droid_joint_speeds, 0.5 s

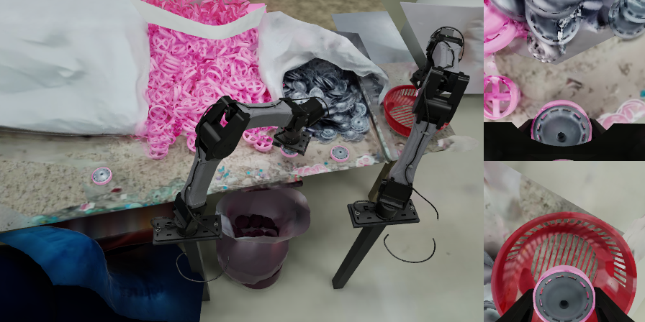R joints -28 114 105 -64 11 31, 381 -547 136, 15 -29 -95, -87 -49 2, 64. L joints -61 113 86 -49 -10 -31, 241 -45 60, 28 -11 -95, -46 -89 -3, 64. Camera -520 193 1064, 58 -6 -81, -9 -100 0

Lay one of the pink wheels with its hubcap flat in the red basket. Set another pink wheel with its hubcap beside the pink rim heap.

[-0.01, 0.11, -0.04, 0.14, 0.00, 0.00, 0.42, 0.00, 0.05, 0.01, 0.03, 0.00, 0.01, 0.42]
